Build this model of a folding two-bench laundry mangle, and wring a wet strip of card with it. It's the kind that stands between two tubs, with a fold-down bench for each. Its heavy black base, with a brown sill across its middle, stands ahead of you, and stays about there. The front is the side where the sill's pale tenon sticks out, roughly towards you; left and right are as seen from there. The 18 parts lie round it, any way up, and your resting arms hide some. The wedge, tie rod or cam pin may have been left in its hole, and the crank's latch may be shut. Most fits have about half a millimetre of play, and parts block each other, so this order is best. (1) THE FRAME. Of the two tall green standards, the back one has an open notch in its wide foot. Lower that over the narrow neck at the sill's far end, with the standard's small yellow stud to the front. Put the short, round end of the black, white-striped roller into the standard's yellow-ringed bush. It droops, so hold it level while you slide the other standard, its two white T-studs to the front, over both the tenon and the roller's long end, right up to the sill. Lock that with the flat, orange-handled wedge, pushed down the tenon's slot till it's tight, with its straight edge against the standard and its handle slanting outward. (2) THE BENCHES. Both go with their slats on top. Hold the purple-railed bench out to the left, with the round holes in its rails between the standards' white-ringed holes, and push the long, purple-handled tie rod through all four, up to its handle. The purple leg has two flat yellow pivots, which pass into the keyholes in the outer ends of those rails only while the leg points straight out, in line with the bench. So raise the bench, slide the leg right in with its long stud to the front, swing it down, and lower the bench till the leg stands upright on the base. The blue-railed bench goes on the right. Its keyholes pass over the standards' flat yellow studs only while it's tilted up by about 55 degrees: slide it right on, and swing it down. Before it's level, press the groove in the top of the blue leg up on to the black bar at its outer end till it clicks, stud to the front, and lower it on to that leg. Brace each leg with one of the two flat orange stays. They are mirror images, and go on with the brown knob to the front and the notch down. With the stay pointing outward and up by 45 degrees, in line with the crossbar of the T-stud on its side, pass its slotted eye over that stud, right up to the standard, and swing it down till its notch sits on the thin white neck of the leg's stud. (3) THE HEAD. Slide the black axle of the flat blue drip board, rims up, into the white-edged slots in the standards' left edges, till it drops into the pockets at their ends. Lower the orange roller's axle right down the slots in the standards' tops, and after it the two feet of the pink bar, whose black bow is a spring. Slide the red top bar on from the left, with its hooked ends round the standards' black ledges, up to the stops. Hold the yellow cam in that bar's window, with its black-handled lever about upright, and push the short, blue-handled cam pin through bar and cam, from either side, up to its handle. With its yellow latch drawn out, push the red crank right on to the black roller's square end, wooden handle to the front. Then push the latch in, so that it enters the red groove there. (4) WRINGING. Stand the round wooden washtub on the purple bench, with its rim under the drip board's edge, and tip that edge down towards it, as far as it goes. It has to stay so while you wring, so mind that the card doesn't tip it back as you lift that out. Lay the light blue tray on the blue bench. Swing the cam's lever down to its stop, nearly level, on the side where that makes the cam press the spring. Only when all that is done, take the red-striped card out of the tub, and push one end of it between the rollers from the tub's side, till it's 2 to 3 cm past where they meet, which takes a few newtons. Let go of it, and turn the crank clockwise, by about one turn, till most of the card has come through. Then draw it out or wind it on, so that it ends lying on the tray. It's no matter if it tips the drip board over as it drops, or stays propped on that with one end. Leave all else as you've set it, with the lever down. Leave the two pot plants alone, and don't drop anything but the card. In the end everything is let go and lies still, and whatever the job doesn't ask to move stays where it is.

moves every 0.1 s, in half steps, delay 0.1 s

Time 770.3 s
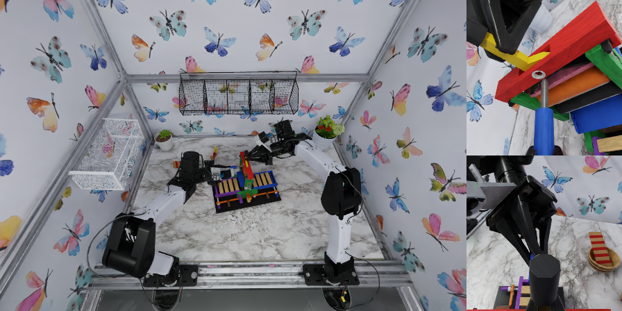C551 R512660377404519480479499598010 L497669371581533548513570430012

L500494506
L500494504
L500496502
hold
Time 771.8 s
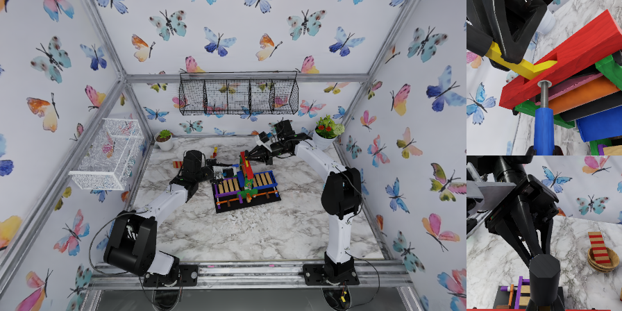C551 R512660377404519480479499598010 L499668372581532549513571431012

R500506500
R500508498
R500508500
R500506498
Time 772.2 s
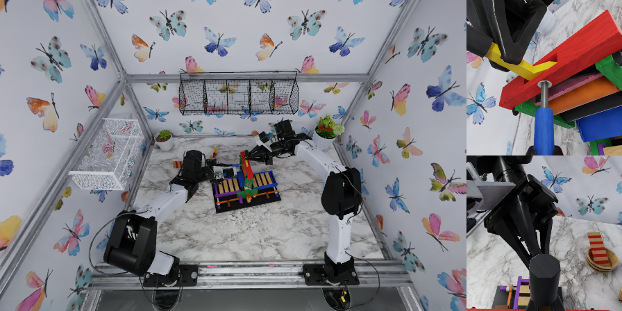C551 R512661377404519480479498598010 L499668372581532549513571431012

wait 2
L504502500494500500490
L508502500488500497490
L512502501482498497490
L512502501478498497490
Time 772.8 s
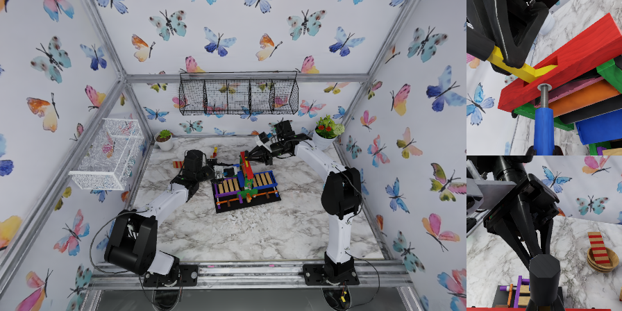C551 R512661377404519480479498598010 L500668372581533548514569429012

L510502500476498497490
L510504500476498497490
L506504500482498497490
L502504498488498497490
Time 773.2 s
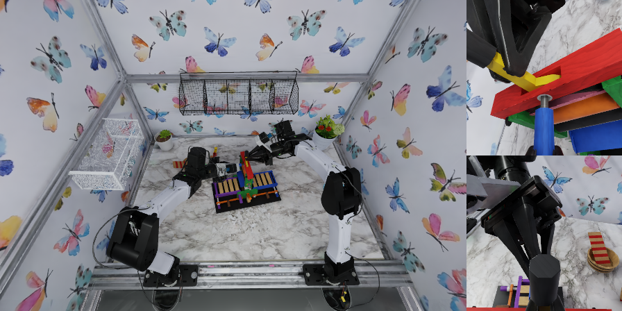C551 R512661377404519480479498598010 L503668373582536545515562423012

L498504498492500500490
L498504498
L498502498
L498502498
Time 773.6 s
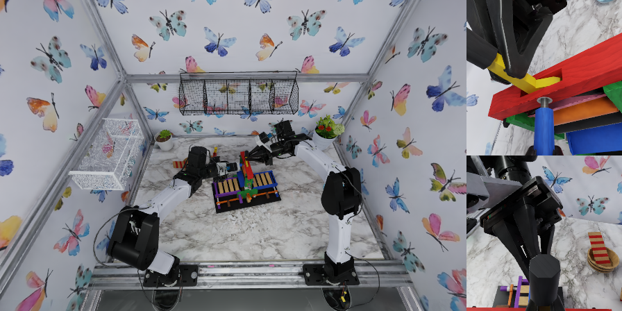C551 R512661377404519480479498598010 L503668373582537544516560421012

L498504498
L500504496
L500504498
L500504498
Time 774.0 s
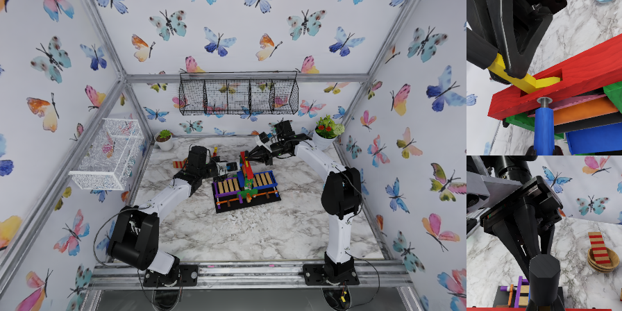C551 R512661377404519480479499598010 L503668373582537544516559421012

L500504498
L500504498
L498502498
L498504498
L498504498
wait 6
L504500500508500502490
R502500502 L510500502516500503490
L514500505522498505490
L516500507528496505490
L518496505524498505490
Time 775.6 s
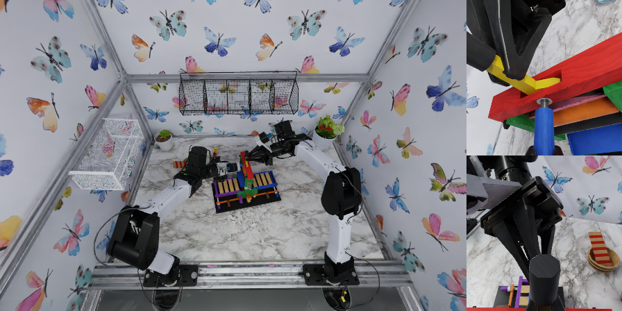C551 R512661377404519480479499598010 L504668373582536545515562423012

L516494501520500503490
L512494499514502501490
L510494498510502500490
L508494498510500498490
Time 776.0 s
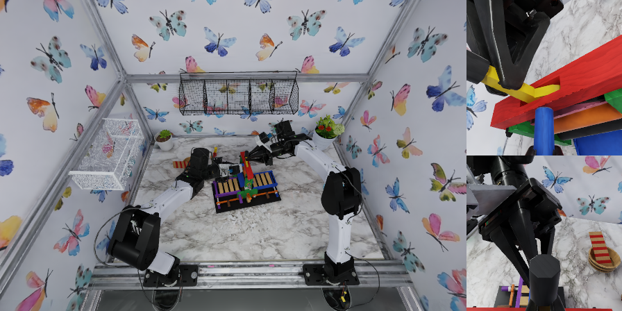C551 R512661377404519480479499598010 L505668373581535547514567427012

L506498500508500500490
L502500502508498500490
L502500502506498500490
L502498502506498500490
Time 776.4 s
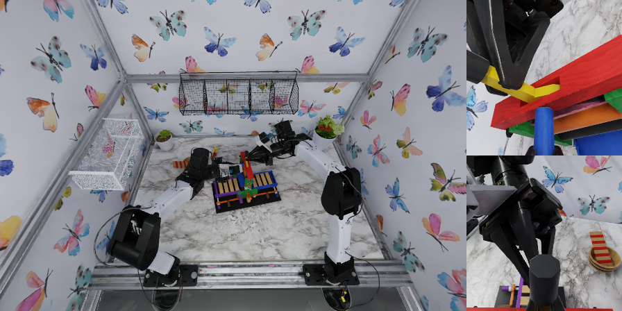C551 R512661377404519480479499598010 L505668373581535547514567427012

L502498502506498500490
L504498502506498500490
L504498502506498500490
L502498502506498500490
L504498502506498500490
L506498502
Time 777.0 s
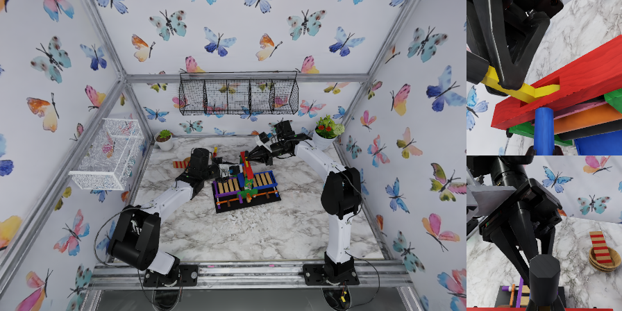C551 R512661377404519480479500598010 L505668373581534547514567427012

L506498502
L506498500
L506498500
L506498500
L506498500
L506498500
L506498500
L506498500
R500500496516500503492 L504498500
R502498492532500508492 L502498500
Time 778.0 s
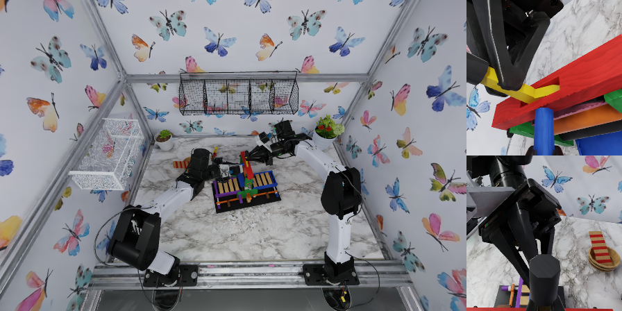C551 R512661377404519480479499598010 L505668373581534548514568428012

R503498486546500510492
R505498486554502509492
R505500488556502509492
R505500488558504507492
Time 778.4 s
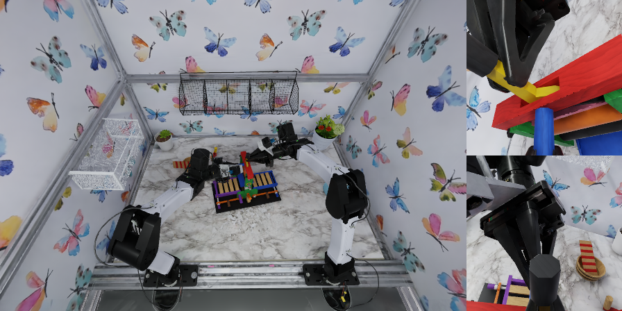C551 R513660376403516482479479595010 L505668373581534548514569429012

R505502488556504507492
R505502488554504507492
R504502490550504506492
R504502490550504508492
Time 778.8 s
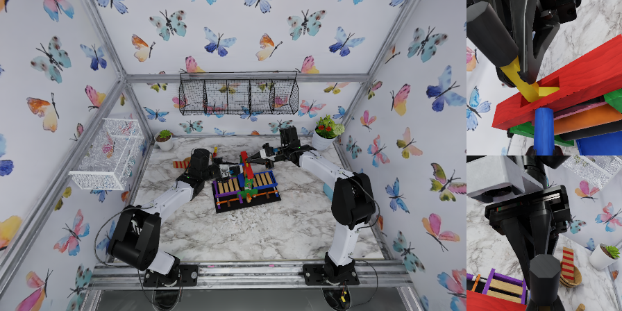C551 R513660374402515486480454586010 L505668373581534548514569429012

R502500494536506504492
R502500496524506501492
R502498500512506499492
R502498500508506498492
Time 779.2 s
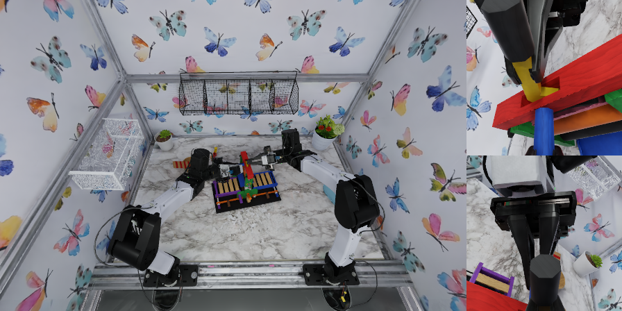C551 R513660373402513488482440578010 L505668373581533548514569429012

R502498500506506498492
R502498500506506498492
R502498500504506496492
hold
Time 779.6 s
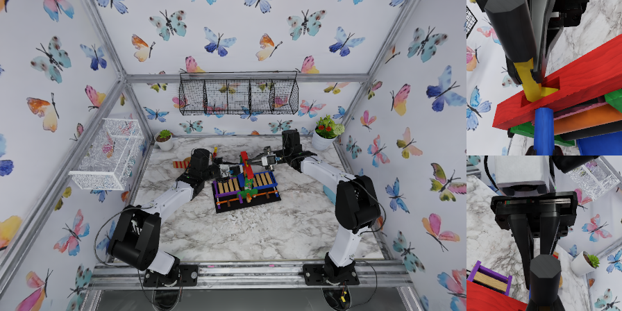C551 R513661373402514489483438577010 L505668373581533548514569429012

hold
hold
hold
hold
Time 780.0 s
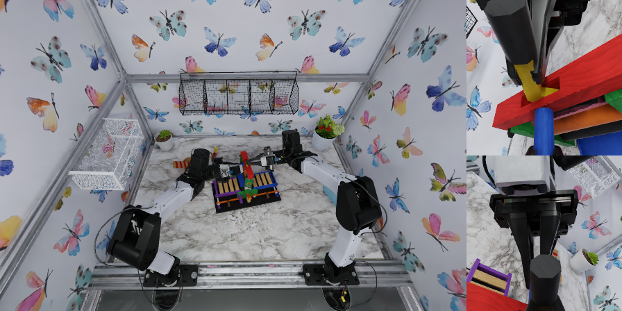C551 R513661373402515491483438577010 L505668373581533548514569429012

hold
R500498498496496502514
R500498498494492504511
R498498496494492504509
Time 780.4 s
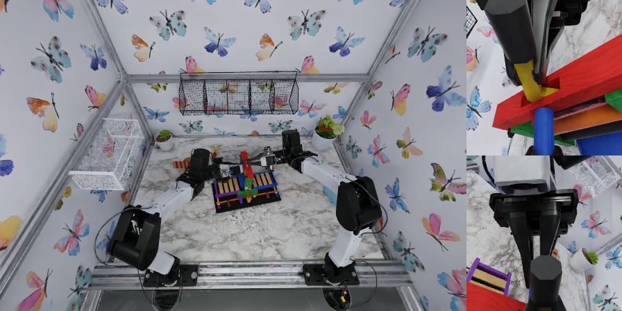C551 R513661373402516491483438577016 L505668373581533548514569429012

R498496496494492504500
R518500491490490504500
R539502486486488503500
R560476467482488503500
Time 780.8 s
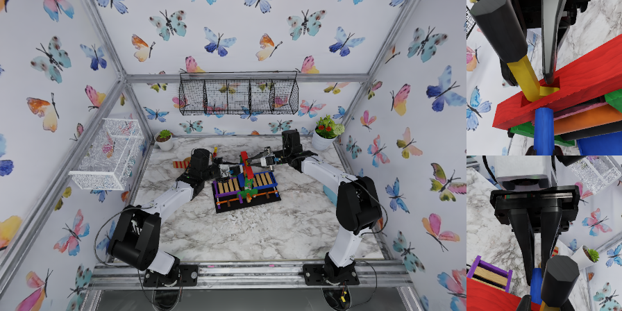C551 R514661373402517492483438577020 L505668373581533548514569429012

R567448445480488503500
R563406429486492505480
R558368421494494510480
R516388459499494512495
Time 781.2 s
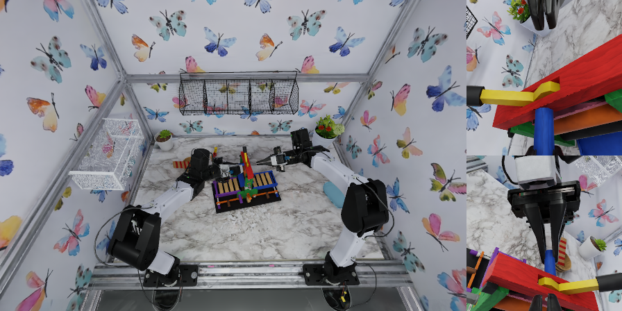C551 R525657369402521492482444581003 L505668373581533548514569429012

R478430501499492514500
R461478524493492512500
R452510534488492509500
R454516534488494507500
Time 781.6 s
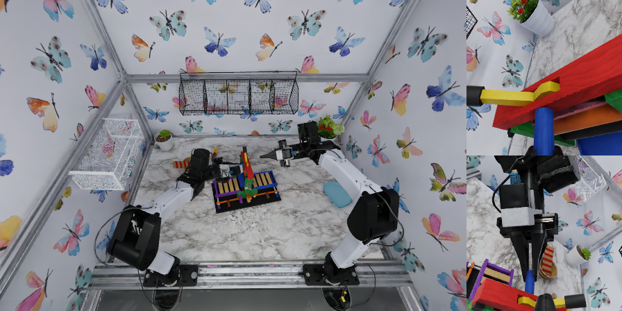C551 R524647369402518493484441579000 L505668373581533548514569429012

R458512534492494508500
R463508530494494508500
R471502523496494508500
R473498513496494506500
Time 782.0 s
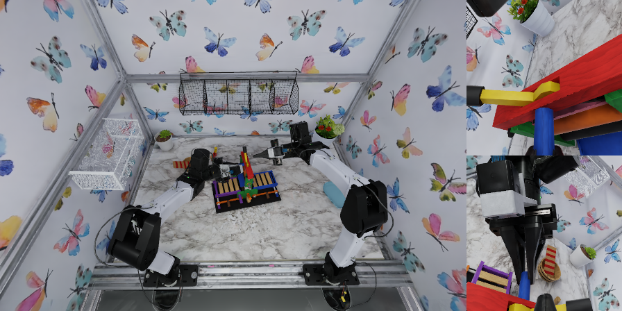C551 R519651373402517492484444581000 L505668373581533548514569429012

R474494505498494506500
R472494501498494506500
R472498499496494506500
R474502499496494506500
